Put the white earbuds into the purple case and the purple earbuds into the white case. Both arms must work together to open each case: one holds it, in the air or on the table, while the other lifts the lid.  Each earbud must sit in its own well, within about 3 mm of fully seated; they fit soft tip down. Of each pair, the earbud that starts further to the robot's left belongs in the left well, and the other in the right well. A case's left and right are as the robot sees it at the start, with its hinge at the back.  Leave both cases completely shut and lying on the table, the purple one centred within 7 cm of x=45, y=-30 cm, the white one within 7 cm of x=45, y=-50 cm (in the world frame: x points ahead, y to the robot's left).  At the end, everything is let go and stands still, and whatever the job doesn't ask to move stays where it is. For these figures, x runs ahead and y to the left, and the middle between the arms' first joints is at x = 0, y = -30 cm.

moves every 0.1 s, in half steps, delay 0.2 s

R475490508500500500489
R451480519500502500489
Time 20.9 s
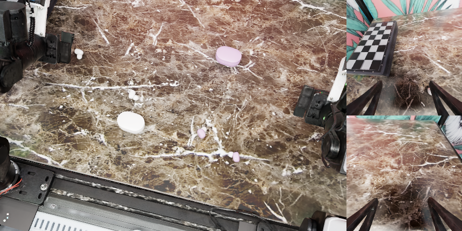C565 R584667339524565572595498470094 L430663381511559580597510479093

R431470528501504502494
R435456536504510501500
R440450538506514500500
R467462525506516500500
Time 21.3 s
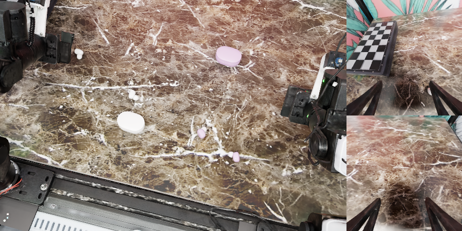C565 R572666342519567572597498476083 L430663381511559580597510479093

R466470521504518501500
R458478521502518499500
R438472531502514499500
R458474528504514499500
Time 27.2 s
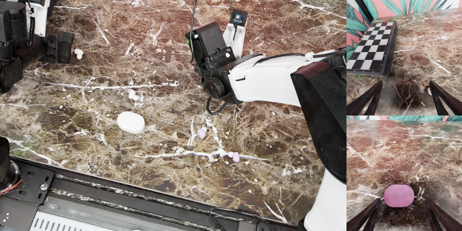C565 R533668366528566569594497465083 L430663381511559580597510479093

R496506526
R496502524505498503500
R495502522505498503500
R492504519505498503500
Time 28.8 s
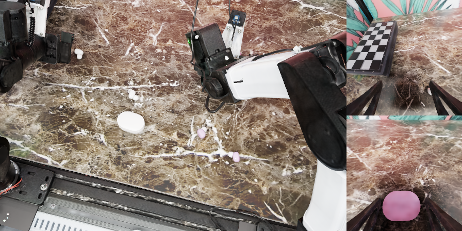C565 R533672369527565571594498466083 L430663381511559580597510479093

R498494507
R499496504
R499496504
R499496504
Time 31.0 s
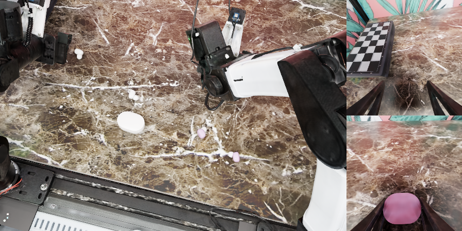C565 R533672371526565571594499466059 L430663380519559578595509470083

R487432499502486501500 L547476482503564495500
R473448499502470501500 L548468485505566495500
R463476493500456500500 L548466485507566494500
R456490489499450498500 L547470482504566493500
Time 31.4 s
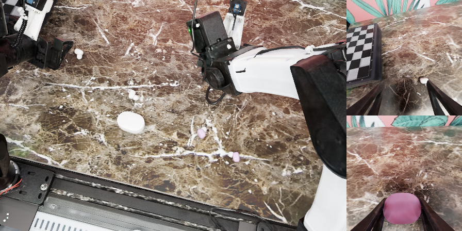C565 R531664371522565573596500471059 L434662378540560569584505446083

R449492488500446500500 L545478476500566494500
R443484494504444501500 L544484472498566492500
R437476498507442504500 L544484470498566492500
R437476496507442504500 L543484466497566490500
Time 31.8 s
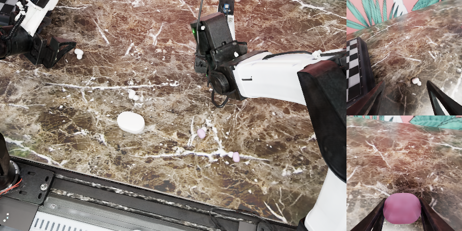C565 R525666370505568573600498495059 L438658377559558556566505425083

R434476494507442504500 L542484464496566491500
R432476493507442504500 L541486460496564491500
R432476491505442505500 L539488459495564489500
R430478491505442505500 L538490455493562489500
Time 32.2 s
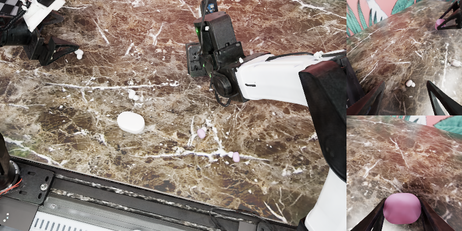C565 R516666370485568572598499521059 L443657375573558536541504409083

R428480492505440505500 L539488453491562488500
R425478497505440505500 L539486453491562488500
R423482497505440505500 L537486451490556486500
R426490492503440503500 L533488452488548487500
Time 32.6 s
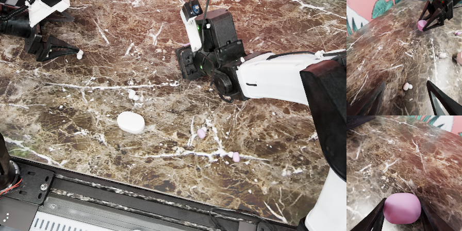C565 R507664369466567566589499546059 L446657374580559514515503401083

R428498486501440502500 L530496455488532487500
R429502481499440502500 L530502463489520488500
R431504481497440503500 L529504468489510488500
R432504478497438503500 L526506475489506488500
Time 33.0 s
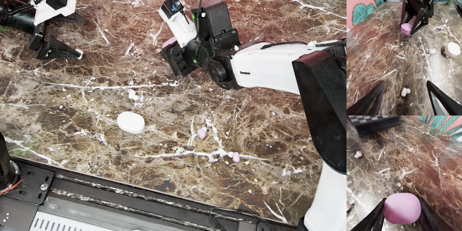C565 R497663370449565556573499568059 L450658371581558499496503400083

R436506475496438501500 L521506478489504488500
R439506472496438501500 L517504479487502489500
R442508470494438502500 L515500479487502489500
R443512465492438502500 L515498478485502489500
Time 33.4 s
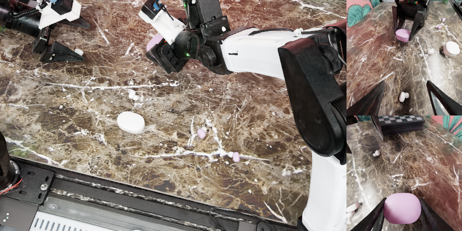C565 R488663371436565541552497585059 L451659370581558497494504400083

R445514463492438502500 L515498478485502489500
R450516459490438501500 L515498478485502489500
R464514458490452501500 L515496478485500489500
R472512456488460501500 L513496478485500489500
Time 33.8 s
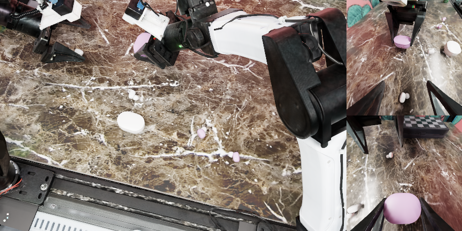C565 R480664372428565524528496596059 L451660371581558498494505400083

R477512452488464501500 L513496478485500489500
R480516462488472503500 L513494478485500489500
R487520464488480503500 L513494478485500489500
R492524463486486504500 L512494476485502489500
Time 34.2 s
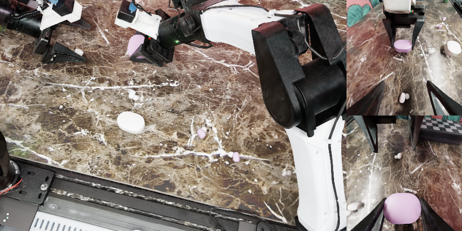C565 R477666371426566513513495599059 L452660371581558498494505400083

R491518467486490504500 L512494476485502489500
R492518469489490505500 L513494478485502489500
R492520471489492505500 L513494478485500489500
R493518473489492505500 L513494480485500489500
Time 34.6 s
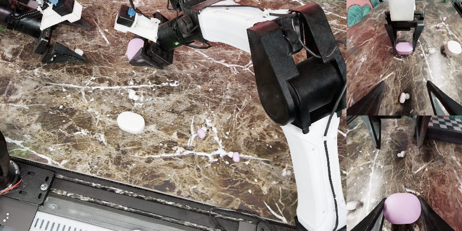C565 R477668370426566510510496599059 L452660371581558498494505400083

R493518473489492505500 L513494478485502489500
R492518471489492505500 L513494478485502489500
R491514471489494505500 L513494478485502489500
R491510471491494504500 L513494480485500489500
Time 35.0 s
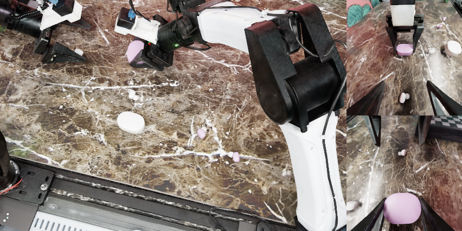C565 R477670370426566509510497599059 L452660371581558498494505400083

R492510471489494505500 L513494480485500489500
R494510470488494503500 L513494480485502489500
R494512470488494503500 L513494478485502489500
R494512470488494503500 L513494478485502489500
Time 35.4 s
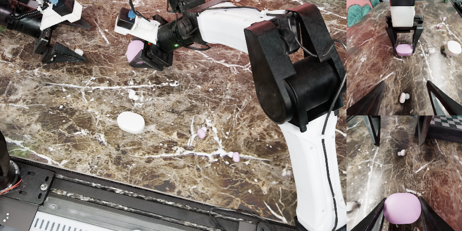C565 R477670370426566510510496599059 L452660370581558498494504400083

R494510470488494503500 L513492480487502489500
R494510470488494503500 L513492480487500489500
R494512470488494503500 L513492480487500489500
R494512470488494503500 L513492480485502489500
R494512470488494503500 L513492478485502489500
R494512470488494503500 L513492478485502489500
R494510470488494503500 L513492480487500489500
R497512472488494503500 L513492480487500489500
R498512476490496503500 L513492480487502489500
R498510478490496501500 L513492478485502489500
R499510480492496500500 L513492478485502489500
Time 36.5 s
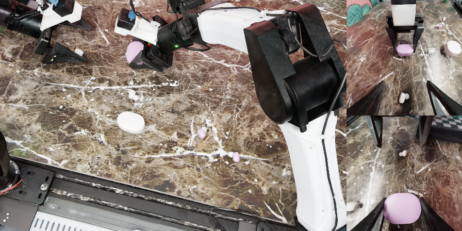C565 R476670369424565508509497600059 L452660370581558498494504400083

R497508482492498500500 L513492480487500489500
R497508482492498500500 L514492482487500489500
R497508482492498500500 L513492480487502489500
R497508482492498500500 L513492478485502489500
R497508482494498500500 L513492478485502489500
R498508484494498500500 L513492480487500489500
R498508484494498500500 L514492482487500489500
R498506486494498500500 L513492480487502489500
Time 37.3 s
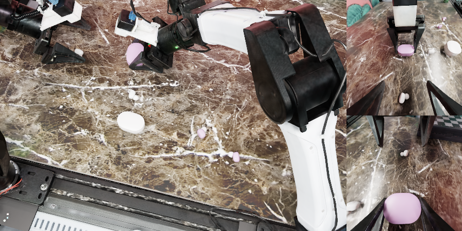C565 R476670368424565507508498600059 L452660370581558498494504400083

R498506486494498500528 L513492478485502489500
R498506486494498500528 L513492478485502489500
R498506486494498500516 L513492480487500489500
R498506486494498500500 L514492482487500489500
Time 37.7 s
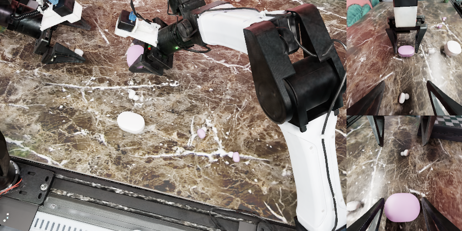C565 R476670368424565507508498600086 L452660370581558498494504400083

R499506488 L513492480487502489500
R497506490 L513492478485502489500
R498494494 L513492478485502489500
R501482496 L513492480485502489500
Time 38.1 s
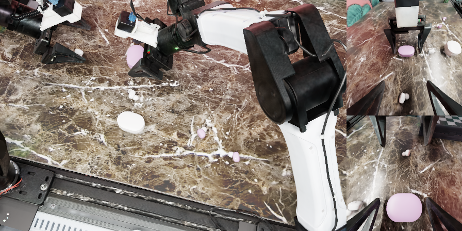C565 R476670367424565506507500600086 L452660370581558498494504400083

R501464498 L513492480487502489500
R498442501 L513492480487500489500
R503432505505510511500 L514492482487500489500
R507420511510520524500 L513492480487502489500
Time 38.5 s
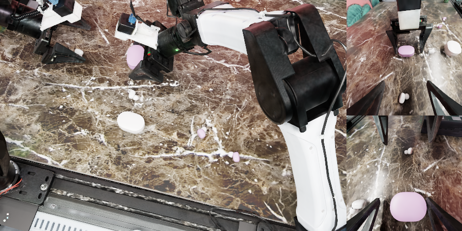C565 R477672365426567502507505600086 L452660370581558498494504400083

R523424510515530533500 L535498476486502485500
R534432518518534537500 L554504476485502483500
R525436533519528532500 L552504476485502483500
R528438544522528529500 L549504481485498483500
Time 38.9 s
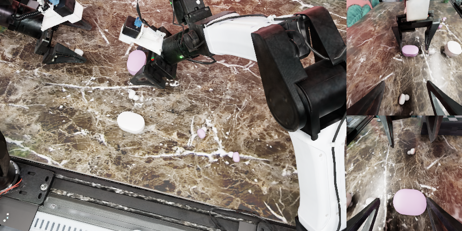C565 R480670360421561508516507598086 L454661370582557497493504400083

R526436543524526529500 L543502489485496483500
R529440532524524527500 L544506485485498483500
R525440533523522525500 L540502486486500485500
R520436536524520523500 L531502486486500485500
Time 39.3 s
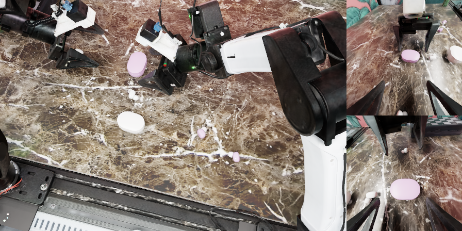C565 R485671360418554519527508596086 L460663369584555496493504400083

R516434537524518521500 L525502485486500487500
R517434535524516521500 L523504484486500487500
R519438532523516519500 L524504481486502487500
R516440531521514515500 L520502480485502489500
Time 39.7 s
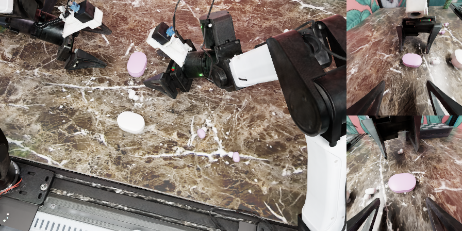C565 R488670361416547526533507594086 L463664369585553497494504400083

R514440529520512513500 L516500481485502489500
R514440529522514513500 L511498480485502491500
R513442528520512511500 L509498479485502491500
R511446528519510510500 L509498477485502491500
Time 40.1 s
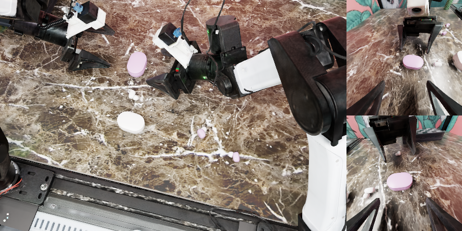C565 R490670361415543530536507593086 L465664370586552498495504400083

R509444533519510508500 L509498477485502491500
R508446531519508508500 L509498477485502491500
R508450529516508506500 L509498479487504491500
R507450527516508506500 L509498479487504491500
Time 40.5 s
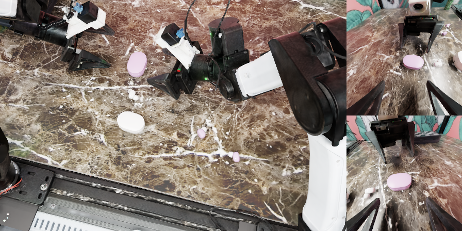C565 R490669361415542531537506593086 L465665370586552498495504400083

R509452527516508506500 L509498479487504491500
R509452527516508506500 L509498479487504491500
R508452525514508507500 L509498479487504491500
R508454525514508505500 L509498479487504491500
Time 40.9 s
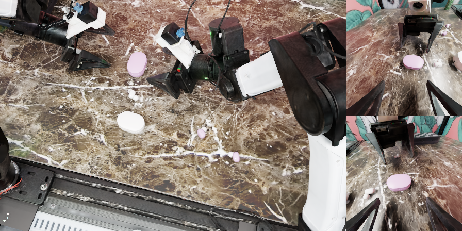C565 R490669362415541532537506593086 L465665370586552498495504400083

R508454525514508505500 L507498480488502493500
R508456525514508505500 L506498482491502496500
R508456525514508505500 L503498489493502498500
R508454525514508505500 L502498493
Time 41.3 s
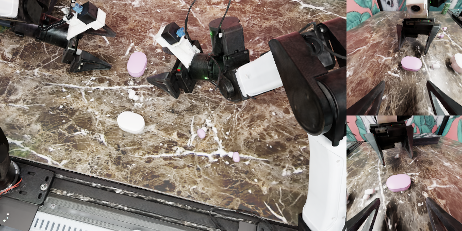C565 R490669362414541532537506593086 L466665368587549495494501400083

R508456525514508505500 L500498494
R508456525514508505500
R508454525514508505500
R508454525514508505500
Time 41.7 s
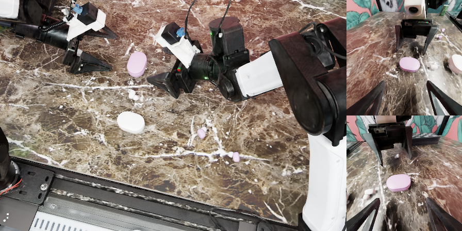C565 R490669362414541532537506593086 L466664367587548494494499400083

R508454525514508505500
R508454525514508505500
R508454525514508505500
R508460523514506505500
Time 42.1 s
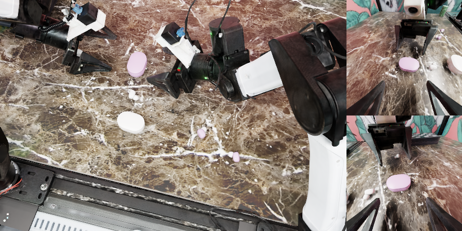C565 R490668362414541532538506593086 L466664367587548493494498400083

R506474517511506501500
R503492510506504500500
R502500506
R503500505
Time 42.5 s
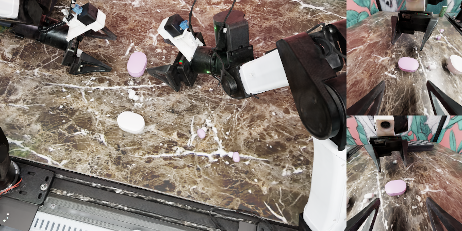C565 R491663364414537535539502592086 L466664367587548493494498400083

R503502505
R503502505
R499508498502510501460 L509506502500504500500
R496512493503516505460 L518510499501508498500
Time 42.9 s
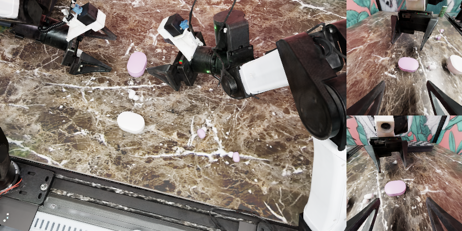C565 R491663364414536536539501592086 L466664367587548493494498400083

R492520486506524509460 L532520496501512496500
R486518485510530514461 L538522494503516495500
R484514494509524512471 L529514499505512495500
R486516504509522510492 L526512506507512494500
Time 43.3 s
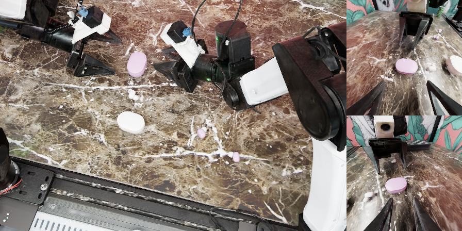C565 R491665361416533543546502589016 L470668364587547487488495401083

R491514515508520508500 L522510507507510494500
R493518512508518506500 L526514504505512495500
R491524504503514503500 L519512501505510497500
R495524503502512501500 L515510502505508497500
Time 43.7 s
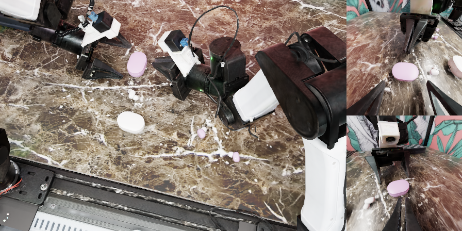C565 R489665361418527551553501585005 L474670364587545482482495402083

R497522503501510502500 L511510503505508497500
R495524503500510500500 L511512501503508497500
R494528502500508500500 L508512500503508497500
R496528499499506498500 L506512498501506498500
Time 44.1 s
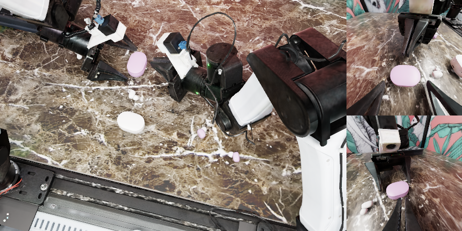C565 R488665361420525554556501583005 L476672364587544478477497403083

R498526501 L504512499501506498500
R500522500 L502510499
R500522500 L501508498
R499522498 L499508496
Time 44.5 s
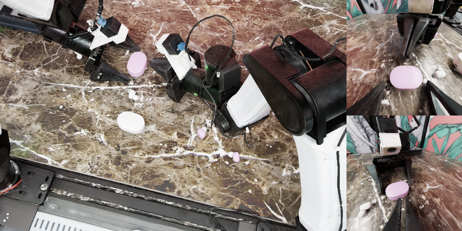C565 R488666361420524555557500582005 L477673364587543476475498403083

R498524499 L499508496
R498522499 L497508497
R498522499 L497508497
R498524499 L498508499
R498524499 L498508499
R498522499 L498508499
R498524499 L498508499
R498524499 L498508499
R498524499 L498508499
R498524499 L498508499
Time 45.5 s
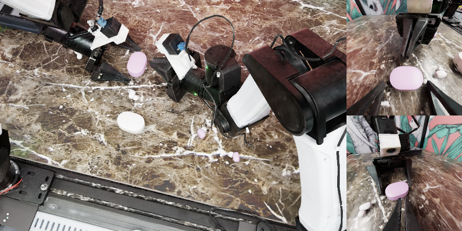C565 R488666361420524555557500582005 L477673364587542476474499403083

R498524499 L498506499
R498520499 L498508499
R498510501 L498506499
L498506499
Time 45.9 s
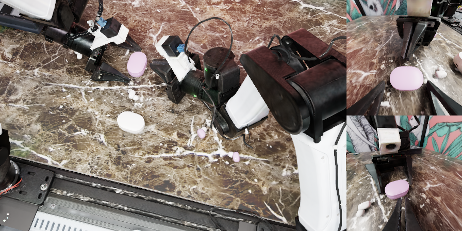C565 R488669361421526556558501582005 L477673364587542476474499404083

L498506499
L498508499
L498508499
L498506499
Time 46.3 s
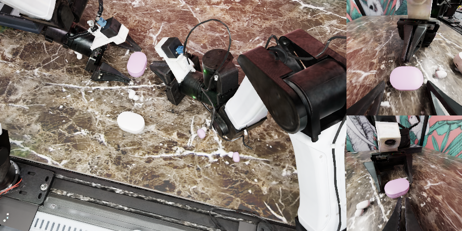C565 R488669361421526556558500581005 L477673364587542476474499404083

L498506499
L498506499
L498506501
L498508499
L498506499
L498506499499500502495
L498506499499500502495
L498506501499500502494
L498506499499500504494
L498506499499500504494
L497506497499500504494
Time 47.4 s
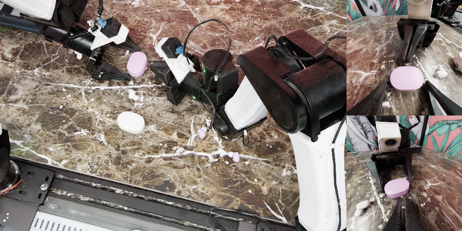C565 R488669361421526556558500581005 L477673365588542476473500404075

L497506497499500504494
L497506497499500504494
L498506499499498504494
L498506499499498504494
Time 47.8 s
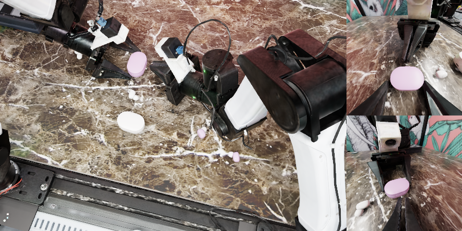C565 R488669361421526556558500581005 L477673364587542476473500404067

L498506499499500504494
L495508497499500504494
L495508497499500504494
L498506499499498504494
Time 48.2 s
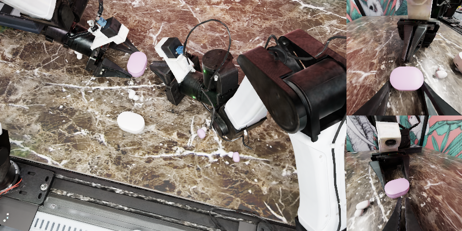C565 R488669361421526556558500581005 L477673364588542476473499404059

L498506499499498504494
L496506499499498504495
L495508497499498504495
R492502502 L495508497497500505507
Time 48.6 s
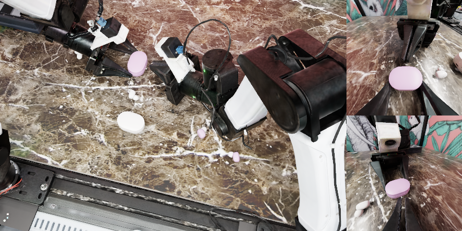C565 R488669361421525556558500581005 L477673364588542476473499404057

R486504502500498500500 L495506497
R482504503501496502500 L495506497
R485504504 L498506499
R486502504 L498506499
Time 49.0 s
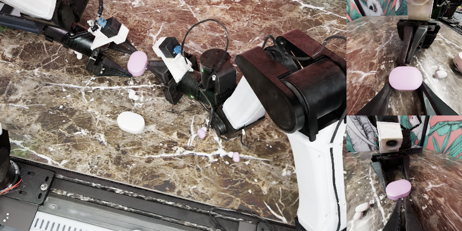C565 R486669361421525555557500582005 L477673364587542475473499404057

R485500504502496501500 L496506499
R482500503 L498506499
R482498503 L498506499
R485498500 L499506496
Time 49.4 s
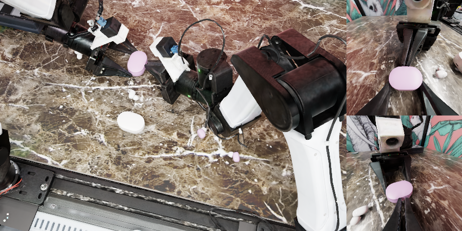C565 R485669363420524555557500582005 L477673365588542476474500404057

R487498497 L500506494
R487498497 L500506494
R487498497 L500506494
R487498497 L500506494
R487498497 L500506494
R487498497 L500506494
R483494498502496501500 L500506494
R479490499505496503500 L500506494
R479484499507496504500 L500506494
R477476500512494505500 L500506494
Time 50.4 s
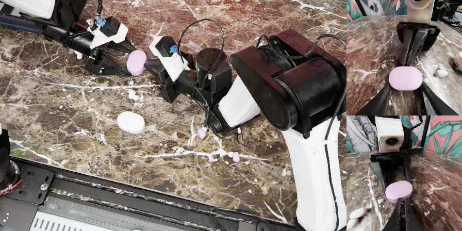C565 R484669363420524555557500582005 L477673365588542476474500403057

R477470500512494507500 L500506494
R475464500515494509500 L500506494
R473460501517494508500 L500506494
R473458501517494508500 L500506494
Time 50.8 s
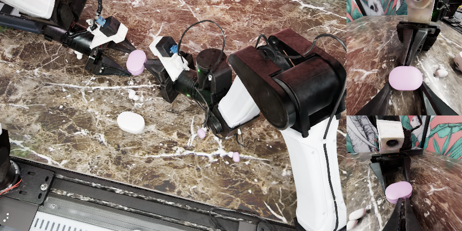C565 R484668363420521556557499582005 L477673365588542476474500403057

R473458499517494508500 L500506494
R473460499517494508500 L500506494
R481470497512494507500 L500506494
R494478502510498506500 L499506496
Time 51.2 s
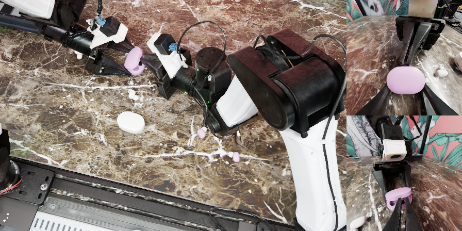C565 R480663363418514555555495583005 L477673365587542476473499404057

R499480502509500504500 L496506499
R499482502509500504500 L496506499
R499482502507498504500 L496506499
R499484502507498504500 L496506499
